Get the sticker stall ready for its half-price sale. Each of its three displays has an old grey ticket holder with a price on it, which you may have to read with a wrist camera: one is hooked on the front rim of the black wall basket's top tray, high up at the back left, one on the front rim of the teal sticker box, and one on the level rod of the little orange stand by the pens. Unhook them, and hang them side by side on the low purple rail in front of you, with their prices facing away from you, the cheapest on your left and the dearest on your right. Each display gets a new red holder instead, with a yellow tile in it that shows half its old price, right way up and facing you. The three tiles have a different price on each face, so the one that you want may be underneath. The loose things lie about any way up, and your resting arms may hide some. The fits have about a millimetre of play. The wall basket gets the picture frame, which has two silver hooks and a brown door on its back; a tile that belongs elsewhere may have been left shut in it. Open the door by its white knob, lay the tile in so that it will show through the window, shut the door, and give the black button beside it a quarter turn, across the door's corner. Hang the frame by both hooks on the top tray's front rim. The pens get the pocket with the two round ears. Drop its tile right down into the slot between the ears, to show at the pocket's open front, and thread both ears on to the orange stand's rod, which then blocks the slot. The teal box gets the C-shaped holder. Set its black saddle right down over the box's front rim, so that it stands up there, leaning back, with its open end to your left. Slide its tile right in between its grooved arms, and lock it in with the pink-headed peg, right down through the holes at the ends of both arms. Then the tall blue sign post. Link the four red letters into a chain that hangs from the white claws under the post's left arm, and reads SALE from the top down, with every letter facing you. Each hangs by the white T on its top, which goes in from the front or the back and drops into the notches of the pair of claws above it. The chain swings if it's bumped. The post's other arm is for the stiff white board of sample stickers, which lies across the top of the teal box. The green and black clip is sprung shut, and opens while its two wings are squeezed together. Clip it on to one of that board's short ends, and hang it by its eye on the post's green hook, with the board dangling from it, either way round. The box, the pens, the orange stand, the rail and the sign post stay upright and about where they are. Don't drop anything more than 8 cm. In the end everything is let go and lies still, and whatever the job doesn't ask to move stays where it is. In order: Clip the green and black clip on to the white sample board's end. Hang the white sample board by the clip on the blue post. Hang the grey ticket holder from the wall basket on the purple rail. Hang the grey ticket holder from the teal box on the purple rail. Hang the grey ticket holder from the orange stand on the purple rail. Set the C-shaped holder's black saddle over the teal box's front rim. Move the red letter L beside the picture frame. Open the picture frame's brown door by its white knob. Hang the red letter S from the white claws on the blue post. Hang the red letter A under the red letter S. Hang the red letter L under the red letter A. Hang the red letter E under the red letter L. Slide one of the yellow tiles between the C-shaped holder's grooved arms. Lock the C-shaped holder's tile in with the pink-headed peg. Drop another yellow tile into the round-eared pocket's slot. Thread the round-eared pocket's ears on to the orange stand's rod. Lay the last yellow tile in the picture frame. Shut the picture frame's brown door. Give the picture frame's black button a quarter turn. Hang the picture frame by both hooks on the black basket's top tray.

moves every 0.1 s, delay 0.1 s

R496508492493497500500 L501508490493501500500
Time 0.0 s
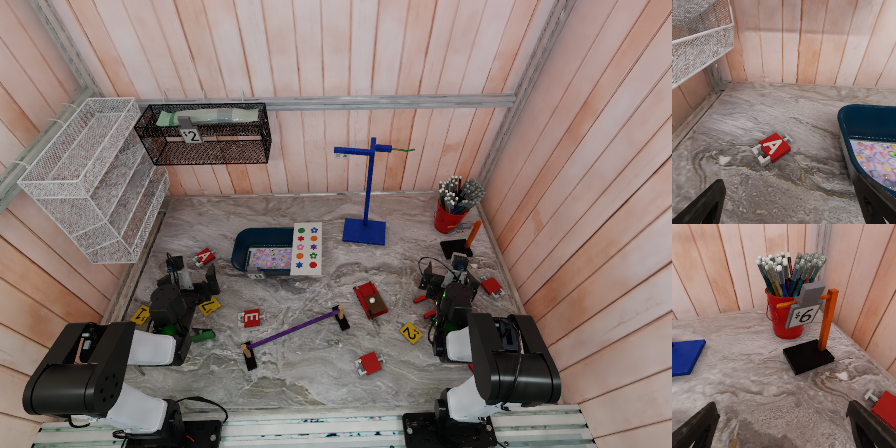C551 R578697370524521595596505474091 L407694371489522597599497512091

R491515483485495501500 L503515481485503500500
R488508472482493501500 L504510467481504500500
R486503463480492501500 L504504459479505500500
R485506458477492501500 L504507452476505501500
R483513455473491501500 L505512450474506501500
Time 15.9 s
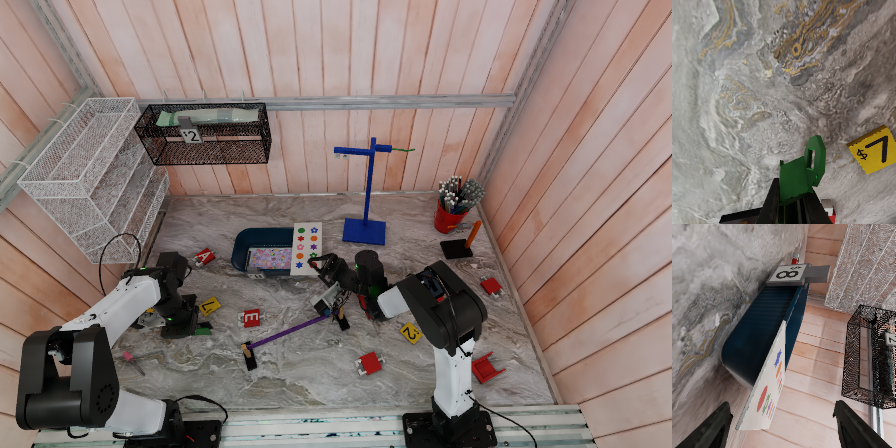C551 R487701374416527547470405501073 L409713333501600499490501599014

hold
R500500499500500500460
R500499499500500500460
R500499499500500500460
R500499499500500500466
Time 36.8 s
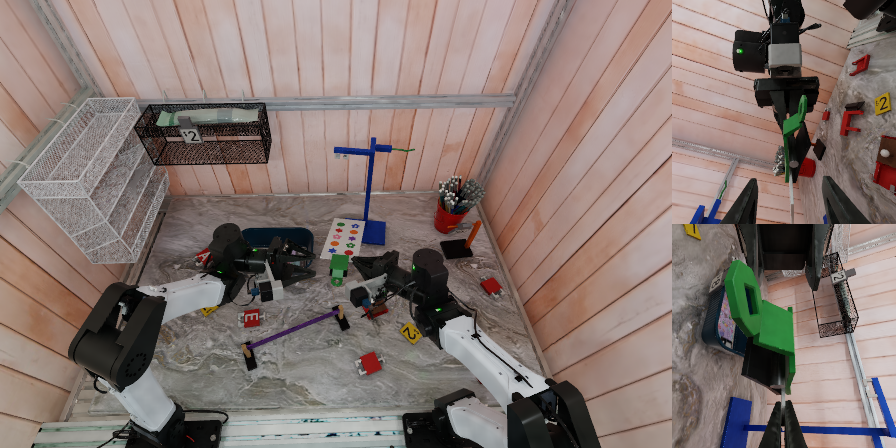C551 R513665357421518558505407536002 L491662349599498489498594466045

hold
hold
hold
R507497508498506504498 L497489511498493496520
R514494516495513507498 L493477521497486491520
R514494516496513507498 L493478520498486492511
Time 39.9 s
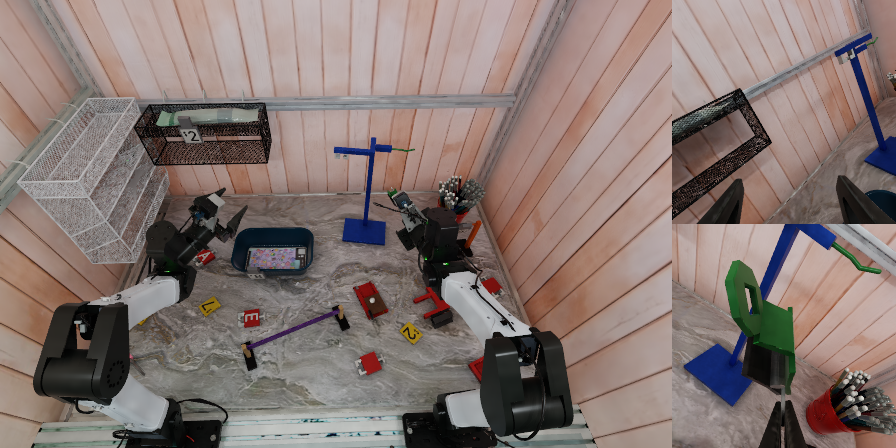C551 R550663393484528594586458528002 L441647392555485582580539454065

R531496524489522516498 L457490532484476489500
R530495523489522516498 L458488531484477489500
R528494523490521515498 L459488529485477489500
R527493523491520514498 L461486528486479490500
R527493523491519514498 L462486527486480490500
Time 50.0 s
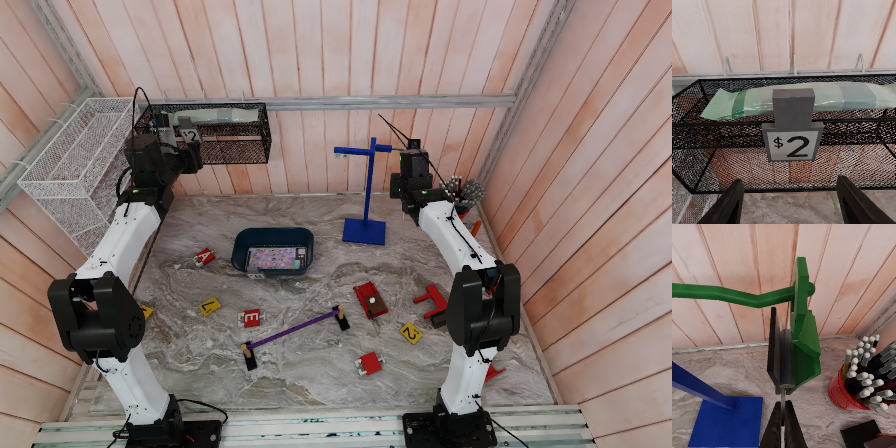C551 R552660418513549586599495487002 L406633427497517599600500503066

R510495499
R510494499
R509493498
R507492498
R507492497
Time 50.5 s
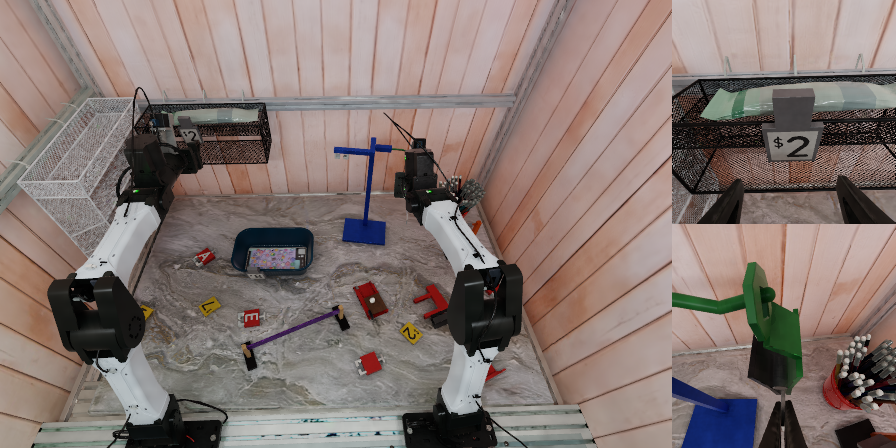C551 R556659419515549586599496485002 L406633427497517599600500503066

R507492497
R508493496
R509492495
R512492495
R510492494
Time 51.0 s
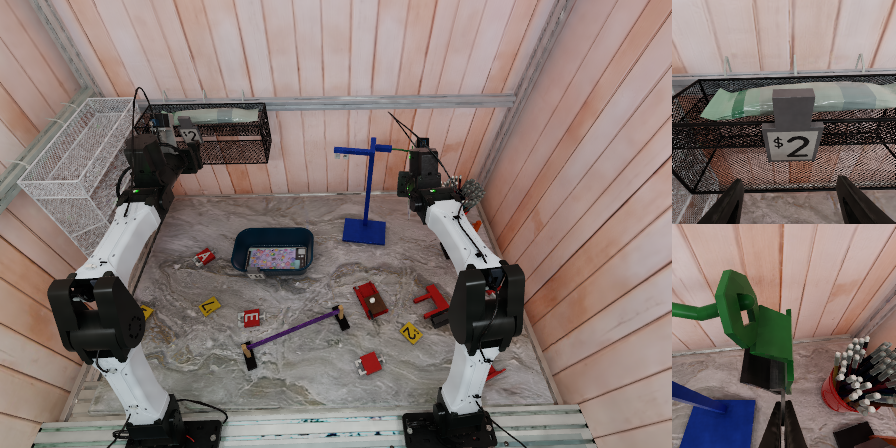C551 R557659419514549586599496487002 L406633427497517599600500503066

R508493494
R506493493
R506493493
R506493493
R506493493
R506493493
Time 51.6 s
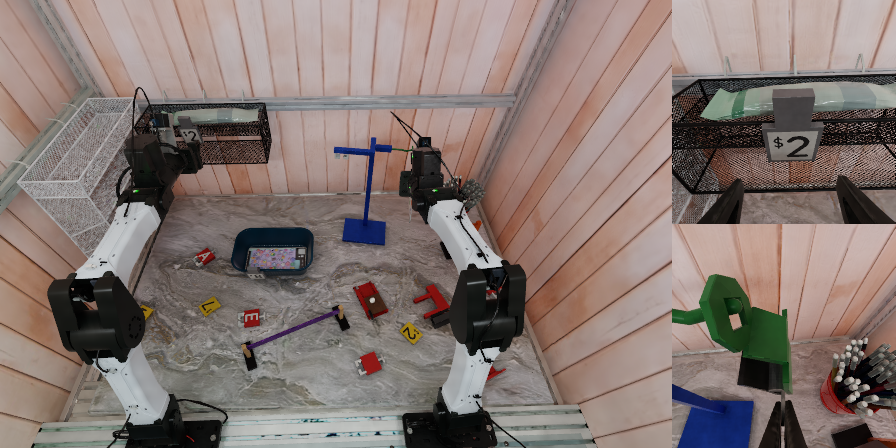C551 R559659419513549586599496487002 L406633427497517599600500503066

R504494494
R498494497
R495494499
R495496500
R497498501
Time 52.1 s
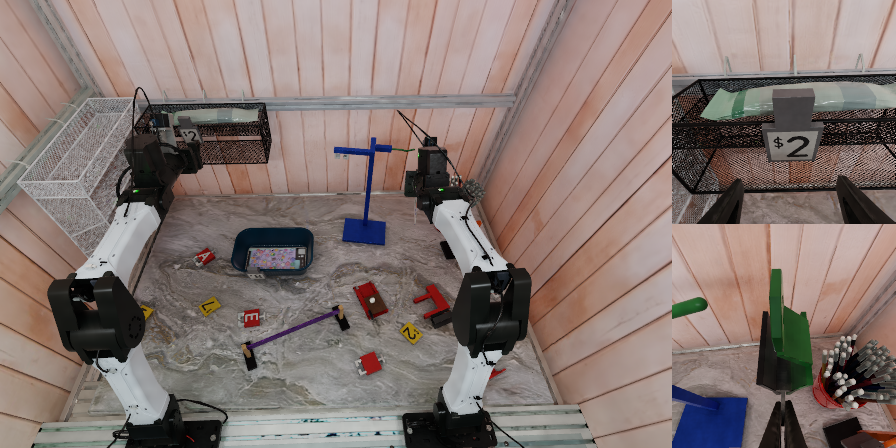C551 R562658418515550585599495485002 L406633427497517599600500503066

R497499501
R497499501
R497499501
R497499501
R498500501
R498499501
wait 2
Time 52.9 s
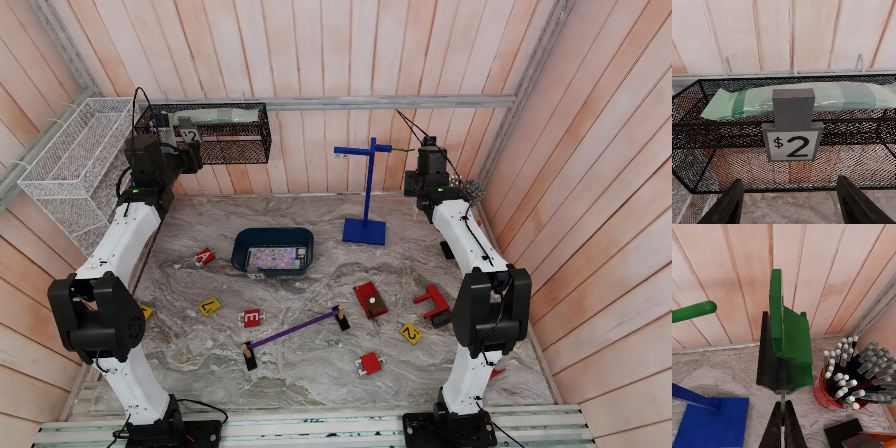C551 R561657418514550586599496486002 L406633427497517599600500503066

hold
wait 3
R500505497495501497498
R499508494492501494498
R499509494491501494498
R500506496491502494498
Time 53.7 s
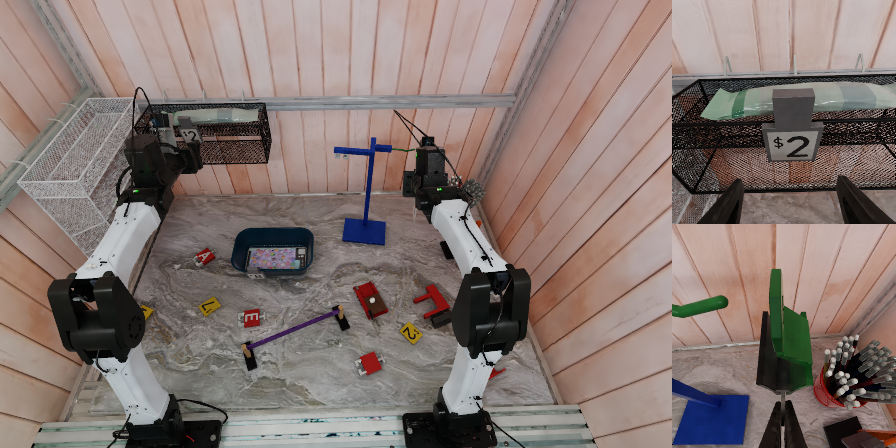C551 R560658417514551585599494487002 L406633427497517599600500503066

R502506498491503493498
R501504502493503494498
R498507507494502494498
R499514506493502496498
R501518505493502496498
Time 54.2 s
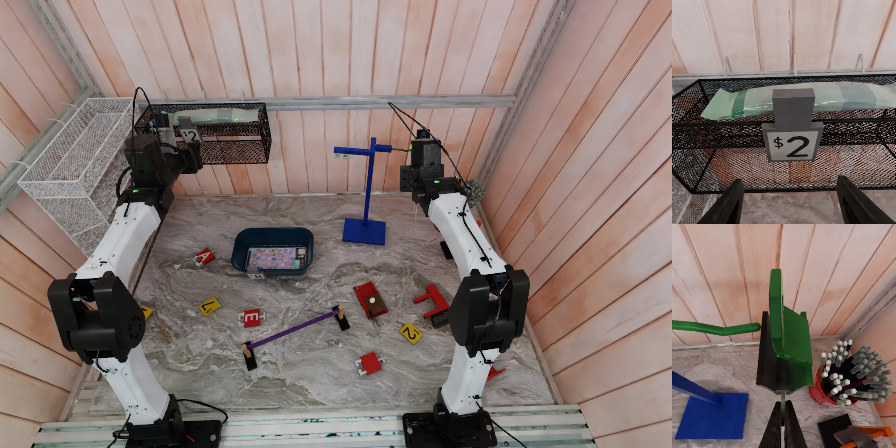C551 R557652417517551584599489487002 L406633427497517599600500503066

R504518503493502497498
R504517503494502497498
R504515503495502498498
R504515503495502498498
R503514503496502498498
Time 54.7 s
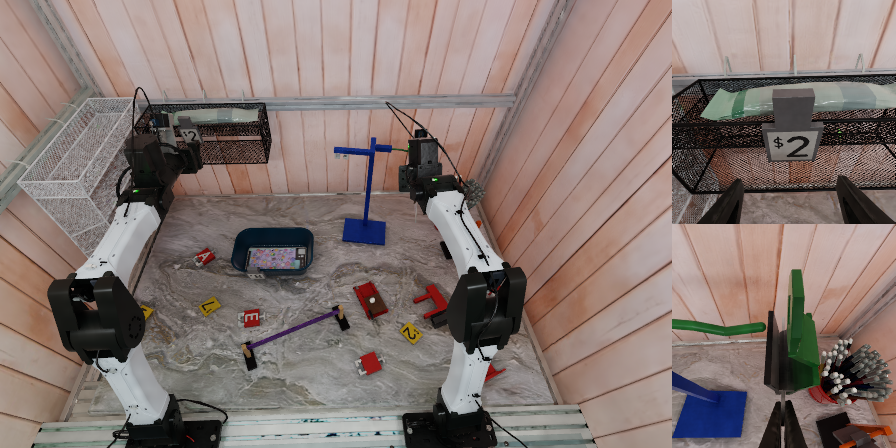C551 R558654417518553583598487487002 L406633427497517599600500503066

R502510501497501499498
R502503500
R501498500
R501497500
R501497500
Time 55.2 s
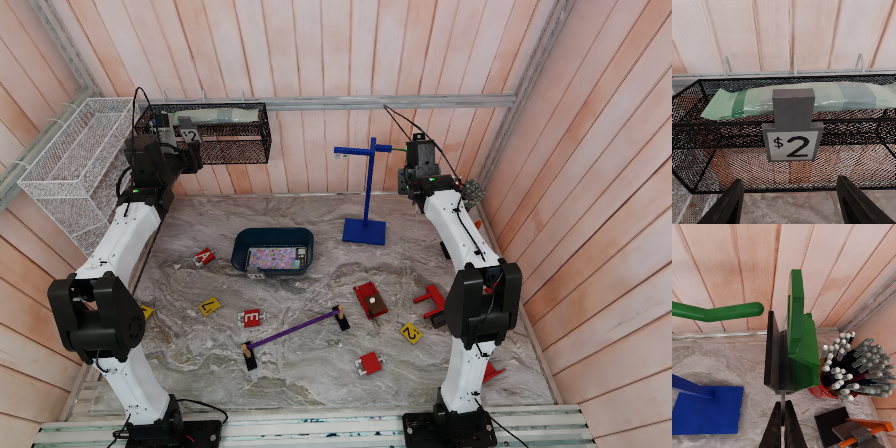C551 R558657417519556580598485486002 L406633427497517599600500503066

hold
R500498500
R501498500
R501498500
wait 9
R499498501500500499498
R499498501500501497498
R498499502500501497498
R497500502
R494502502
R494504502
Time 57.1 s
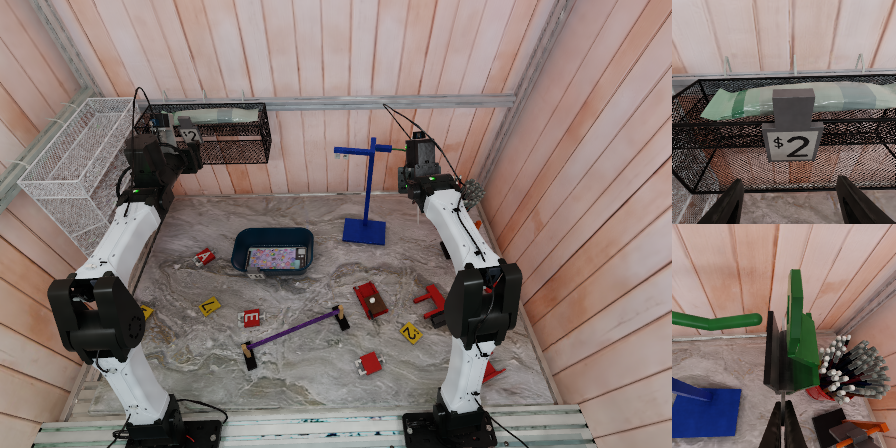C551 R558656418521555581598484486002 L406633427497517599600500503066

R494506503
R494507503
R494508503
R493510503
R493513503
